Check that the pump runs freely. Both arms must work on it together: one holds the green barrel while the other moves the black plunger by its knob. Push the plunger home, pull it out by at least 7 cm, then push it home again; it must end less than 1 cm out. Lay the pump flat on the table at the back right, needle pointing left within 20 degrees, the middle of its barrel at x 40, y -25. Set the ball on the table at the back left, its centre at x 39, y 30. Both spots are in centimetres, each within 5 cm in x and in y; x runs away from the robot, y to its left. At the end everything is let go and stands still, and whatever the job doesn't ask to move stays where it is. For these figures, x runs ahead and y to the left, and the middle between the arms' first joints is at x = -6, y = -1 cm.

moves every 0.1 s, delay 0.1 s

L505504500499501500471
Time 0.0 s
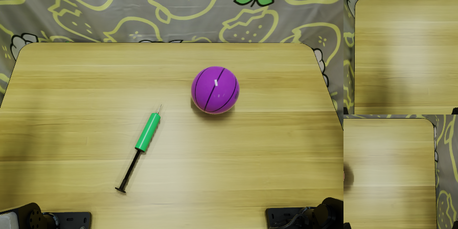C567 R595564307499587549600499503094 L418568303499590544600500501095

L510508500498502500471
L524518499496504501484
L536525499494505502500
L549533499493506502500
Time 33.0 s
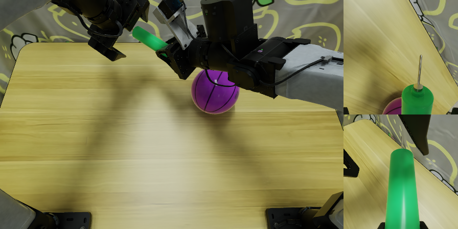C567 R498598333431553550559500580030 L478595338529589535555455570094

R563482507501481502490 L492475491508509501500
R564481504501478502490 L496481490511514502500
R561482501501476502490 L502492489515520502500
R559481501501474502490 L506501492519524502500
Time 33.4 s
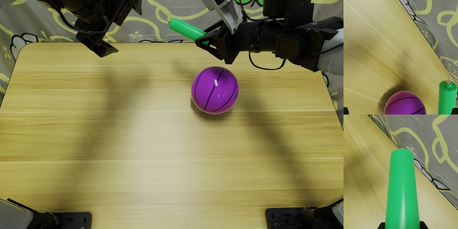C567 R522596341427553544552501586030 L476589335532586539560450562094

R555489499500474502490 L510504495522527502500
R554502497497474501490 L513501499525528502500
R548518490494476502490 L516496502527529501500
R542524487493478503490 L517494503528529500500
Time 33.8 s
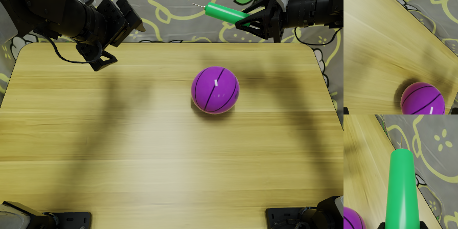C567 R544592350421551533536495593030 L477593330540581543573443538094

R533535483493480503490 L517493502529530500500
R526540484494483504490 L517494501529530500500
R521546484495485504490 L516493501529530500500
R520548487495488505490 L516492501530530500500
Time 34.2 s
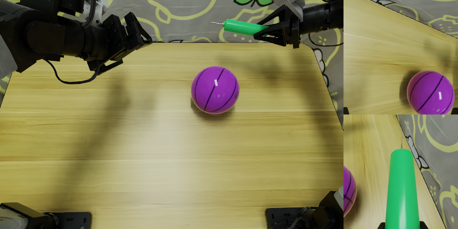C567 R557605352418553520521496598030 L481595327553571547579439505094

R520548491496489505490 L516492500530530500500
R521547493497490505490 L516492498530531500500
R518542493497492505490 L517492496530531500500
R515537492496493505490 L517492495530531500500
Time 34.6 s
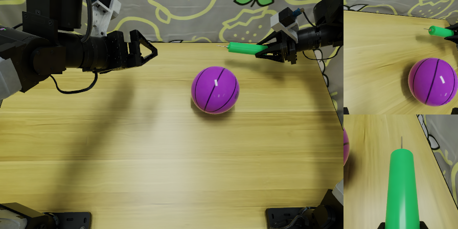C567 R566624353416554512512497599030 L484597325565561545575442470094

R509528491496494505490 L517493494530531500500
R505522491495495505490 L516494494530531499500
R501513488494497505490 L514497494527529499500
R498507488493499504490 L513502494524526500500
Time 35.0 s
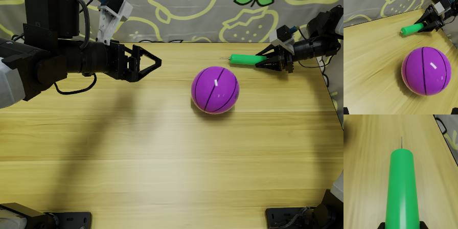C567 R571636354416553508506494600030 L488596323577550539562453438094

R497501488492500504490 L511505495518521500500
R497500488492500504490 L509506496513516500500
R497500488492500504490 L506505498509511500500
R497500488492500504490 L504505500505507500500
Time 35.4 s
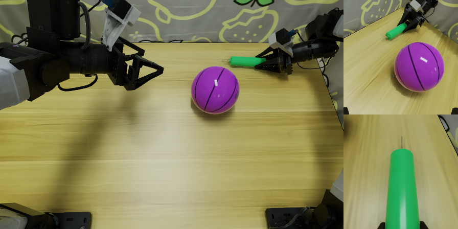C567 R571637354415553508505493600030 L491596321583544533550465421094

R497500488491501504490 L502505501503505500500
R497500488491501504490 L502506502501503499500
R497500488491501504490 L502506502
R497499489492501504490 L501505502
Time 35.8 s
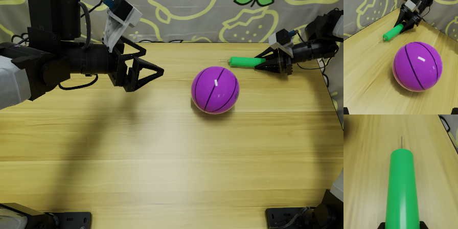C567 R571637353415552507505494600030 L491596321585543531547468418094

R498499492493501503490 L501503501
R498499494495500502490
R498499497
hold
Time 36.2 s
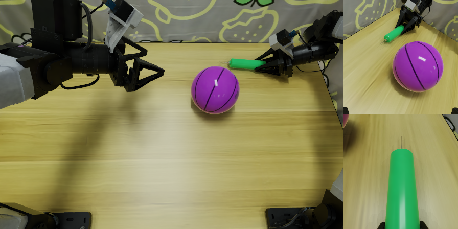C567 R570637351413550504505501600030 L492597322585542530545468417094

hold
R501499502
R501499502
R501499502
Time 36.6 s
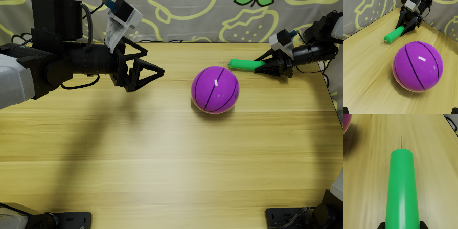C567 R570637351413549504505502600030 L492597322585542530545468417094

hold
hold
hold
hold
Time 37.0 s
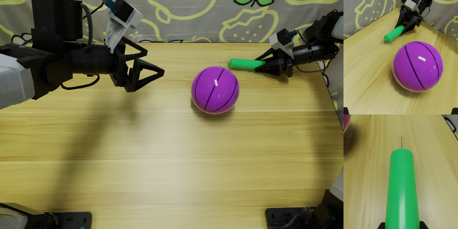C567 R570637351413549504505501600030 L492597322585542530545468417094

hold
R500501500501500499540
R500501500501500499540
R500501500501500499540
R500501500501500499527
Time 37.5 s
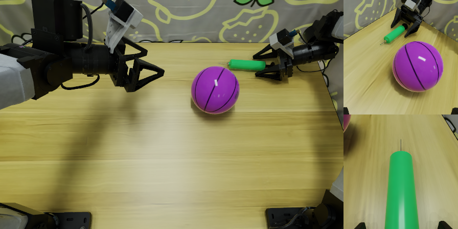C567 R570637351413549504505501600071 L492597322585542530545468417094

R500501500500500499520
R500500499500500499508
hold
hold
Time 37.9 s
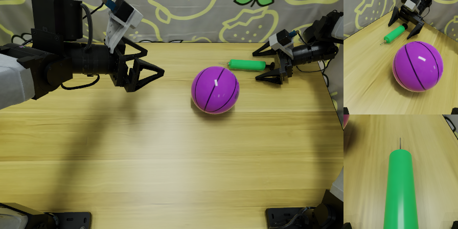C567 R570638351413550504505501600093 L492597322585542530545468417094

R500497500
R500492501 L502502499502502501500
R500487501 L505504498503504501500
R500474501 L513509497508509501500
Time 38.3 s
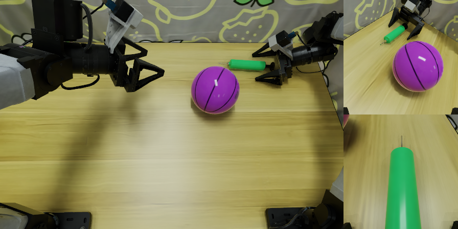C567 R570638351414550504505501600093 L492598322585543530545468417094

R500461501 L520513496513514501500
R498445496501502501500 L531517493518521501500
R496434491501503501500 L537518490522526500500
R489433476501506503500 L537514490524526499500
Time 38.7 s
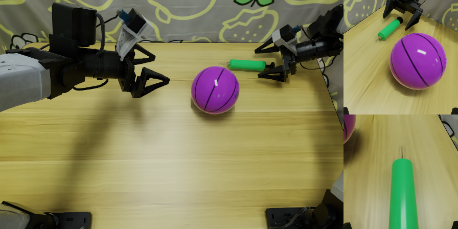C567 R570631350414551505505500600093 L497605321587543523536475410094

R483439464500509505500 L534507493525525498500
R477451453500512507500 L527496498523519497500
R474457455503514508500 L521489501520515496500
R471470455505515509500 L514487502514510496500
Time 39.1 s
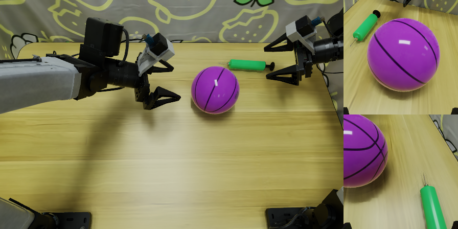C567 R566614335414550511514503599093 L505612317590542510516489402094

R469479457507515510500 L510487502510507497500
R472489463507514510500 L508488502507505497500
R475494471508514509500 L507488502506504497500
R482492487508511508500 L507489501505504497500
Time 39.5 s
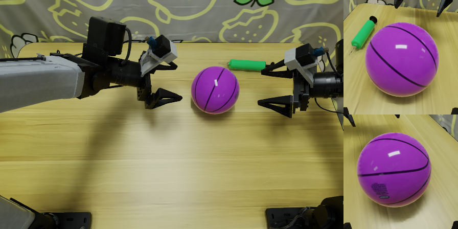C567 R557612314414545523529505596093 L506612318591541509512495401094

R487490497508508507500 L507489501504504497500
R494487510508505505500 L506491501503503498500
R496488511506502503500 L503494501502502499500
R497490509505500502500 L501498500
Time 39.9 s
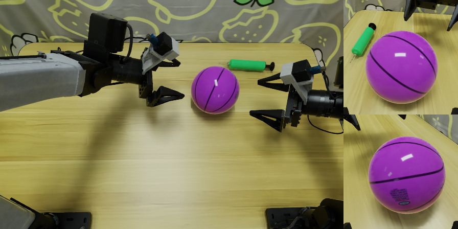C567 R554612309415541532537504593093 L508609318592538508509499400094

R497491506505499502500
R497491505505499501500
R497492504505499501500
R497493503504498501500
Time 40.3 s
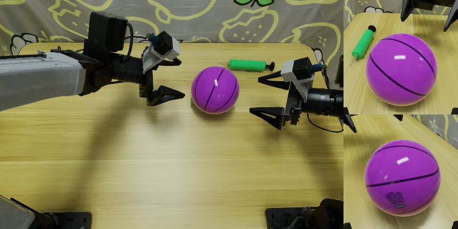C567 R553611311415540534538503593093 L508609318592538507508500400094

R498494502503499501500
R499496501
R499496501
R499497500
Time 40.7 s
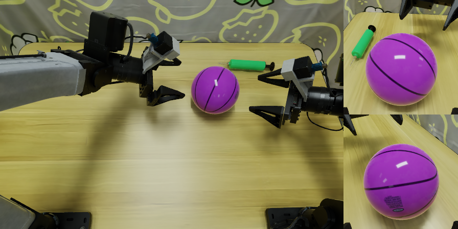C567 R553610311414539534537501593093 L508609318592538507508500400094

R499498500
hold
hold
hold
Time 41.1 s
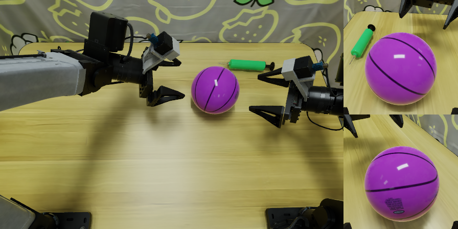C567 R553610311414538534537501593093 L508609318592538507508499400094

hold
R500503501 L501503500
R499505501 L502506501
R497514501 L504514501
R495523501 L506520501
R493537500 L508529501
R493544501497501500500 L509535500
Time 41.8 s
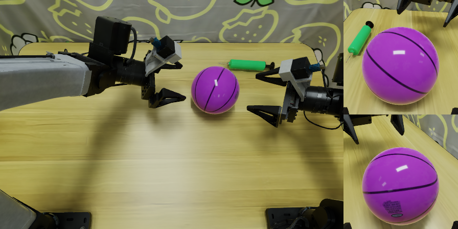C567 R551613311413537533536500593093 L510614318592538506507498400094

R493546503 L509541500
R494545506 L509542501
R493541508502502498500 L510537503503497499500
R493537509503503497500 L510532503503497499500
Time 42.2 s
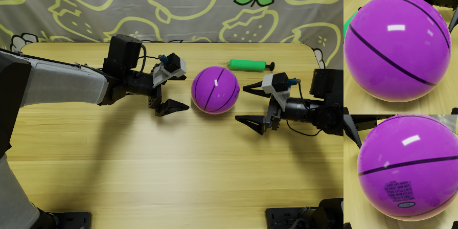C567 R548625311412537531534504594093 L513626317592539504506497400094

R492529510503503497500 L511523504503497499500
R492523509503503497500 L512517504503497499500
R492516510502504497500 L513508505503497499500
R491512509501504498500 L515502506503497499500
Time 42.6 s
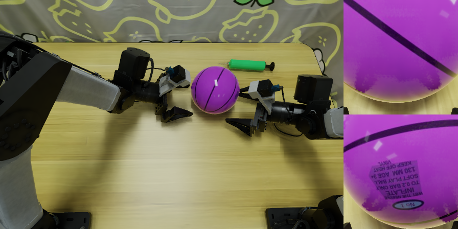C567 R544633312412536530533502594093 L517635317592539504506496400094

R492510508500504498500 L515497508503497499500
R493510507499504498500 L513496508503497499500
R496510506499504497500 L509498507502497499500
R499510506499504497500 L505501505502497500500
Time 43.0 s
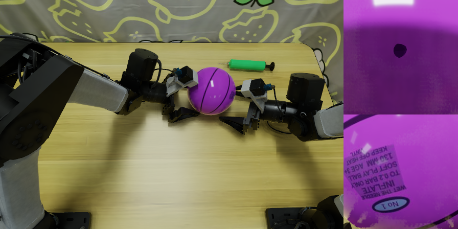C567 R540633314412535531533500594093 L521635317592538505506498400094

R502510505498504497491 L503501505501497500491
R503510504498504497491 L502500505502497500491
R503510503498503497494 L501499505502497500494
R502510501498502498500 L501497505502498499500
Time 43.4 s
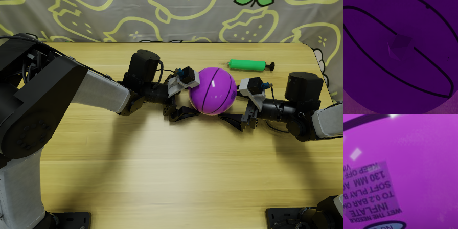C567 R540633315413536533535500594086 L522636317592539505507497400086

R502510500498502498500 L502497505502498499500
R501508500 L501497505502498499500
R501505500 L501497504
R501501500 L500498502
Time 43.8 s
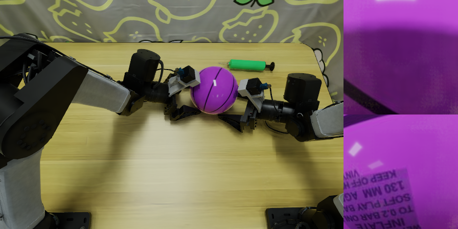C567 R540635315413538533536501593086 L522635318592539506508498400085

R501498499 L500496501
R500495499 L499494500
R501491499 L499489500
R501486499 L499485500
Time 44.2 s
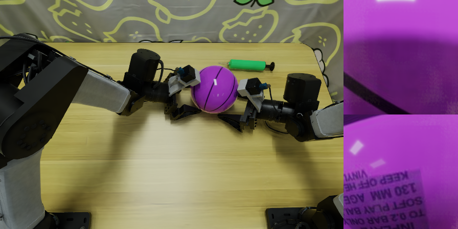C567 R540635315414538534537501593086 L522635319592539508509499400085

R501479499 L499479499
R501475500 L499472499
R501475501 L499467500
R501478501 L499465500
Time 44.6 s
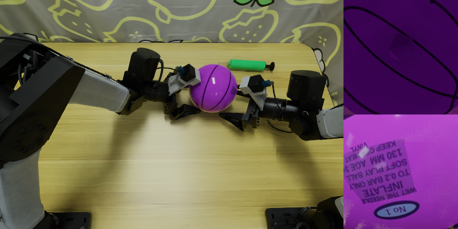C567 R540631315414538534537501593086 L522633319592539508509498400085

R501483500 L499471499
R501487499 L499476499
R501491499 L499480499
R501492500 L500482499
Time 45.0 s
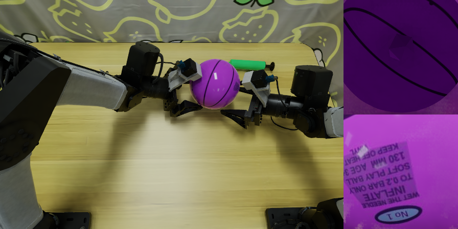C567 R540627315414539534537501593086 L522629319591540508510498400085

R501492500 L500482499
R501491501 L500481500502501498500
R501491501 L500481500502501498500
R501491501 L500481500502501498500
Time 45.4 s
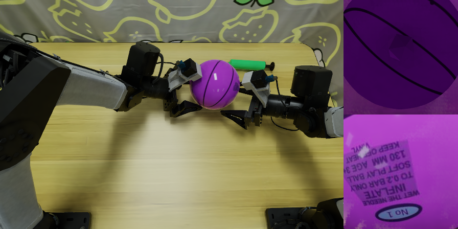C567 R540627315414539533537503593086 L522629319591540508510497401085

R501492502 L500483500502501498500
R501495502 L500488500
R500498501 L500495499
L499501498
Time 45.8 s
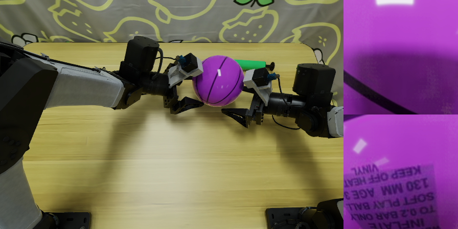C567 R540625315414539534537501593086 L522624319592538509510500400085

L499503498
L499503498
L500503498
L500502498
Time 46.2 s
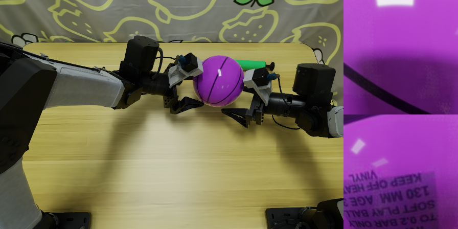C567 R540625315414539534537502593086 L522624319592538508509500400085

L500502498
L500502499
L500502499
L500502500
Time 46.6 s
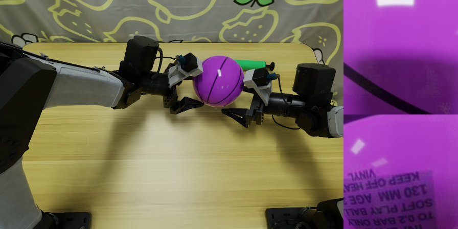C567 R540625315414539533537502593086 L522624319592538508509499400085

L500502500
R498499501 L498502500
R496499501 L496502501
R491499503 L490502502
R485500504500499500500 L485503502500499500500
R476501507500498500500 L477503504500497501500
R471503509 L471504505501496501500
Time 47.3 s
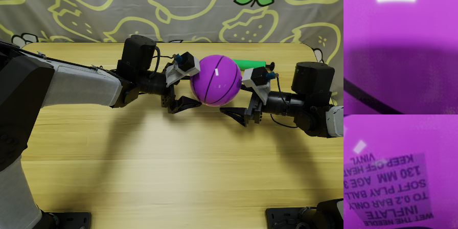C567 R538624316413537533535499594086 L520625319592538507508498400085

R464507510497499499500 L464502506502494501500
R461507511497499499500 L460498508503494500500
R455507514496499499500 L454497510503493500500
R452507515496499499500 L451497512503493500500
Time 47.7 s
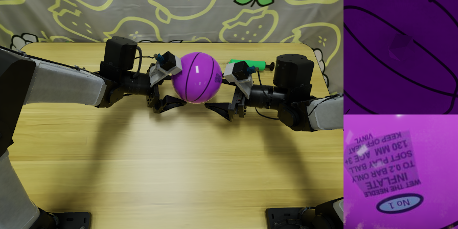C567 R526623319411536529530498595086 L509626321592538511514496401085

R450509515496499499500 L450499511503493501500
R450510514496499498500 L450500510503493501500
R450511513495499498500 L450501509502493502500
R449511512495499498500 L450502508502494502500
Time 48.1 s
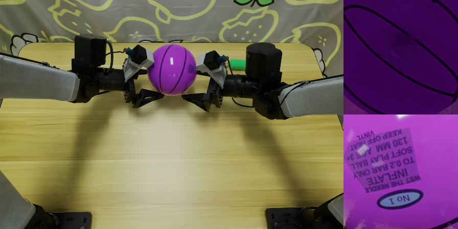C567 R511622325410535525526497596086 L492625326591537519522497402085

R449513511494499498500 L450502507501494502500
R449516510493499497500 L451503505501494501500
R450518510493499496500 L452502505501495501500
R450518511493499496500 L452501505501495501500
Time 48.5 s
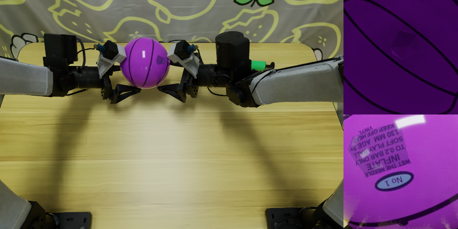C567 R494620330408534521521496598086 L475626330588538528531498405085

R451519511494500496500 L453499506501496501500
R452520511493500495500 L453499507501496500500
R452522511493500495500 L454501506500496500500
R451523510493499494500 L454504505499496500500
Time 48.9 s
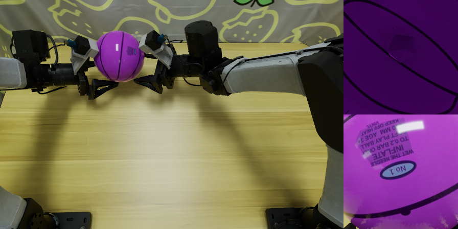C567 R477619335407533517517495598086 L458625334585537536539501408085

R451525509493499494500 L455509503497496499500
R451526508492499493500 L456512502496496499500
R454527507492499493500 L459513501495497498500
R456527506492500493500 L462512500495497498500
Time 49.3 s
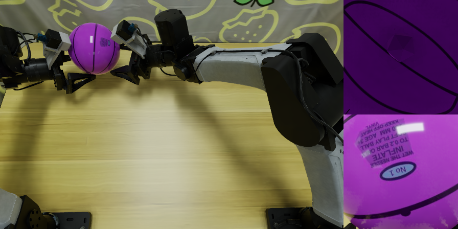C567 R460618341406532513512495599086 L441624339582537543546504411085

R463529505492500493500 L468511499495498497500
R467530503492501493500 L473510497495498497500
R474532502492501493500 L480511496495499497500
R479533501493502493500 L485513495495499496500
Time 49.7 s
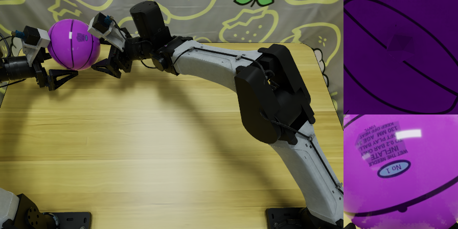C567 R448618344406532509508495600086 L429624342579538548550505413085

R486536499493502493500 L492516494495500496500
R490539498493503493500 L496520494495500496500
R495542498494503494500 L500522493495501496500
R497542498495503494500 L502524494495501496500
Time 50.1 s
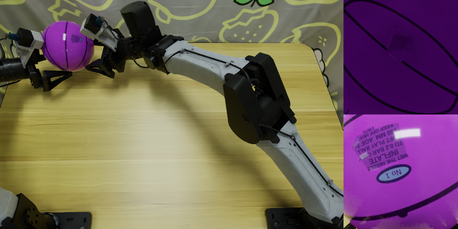C567 R443621345406534507507497600086 L424627342578539549551504414085

R497540498496503495500 L503523495496501496500
R497537498497503496500 L503522495497501496500
R497532498497503497509 L503518496498501497509
R497528498498503497509 L502515496498501497509
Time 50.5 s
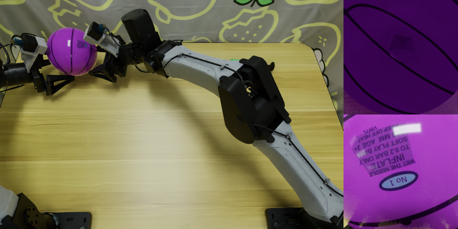C567 R443627344407536507507499600087 L424632341579539548551501414087

R497524498498503497506 L503512496498501497506
R497524499498503497500 L503511495497501497500
R497524498498503497500 L503510495497500497500
R497524499498503497500 L503510495497500497500
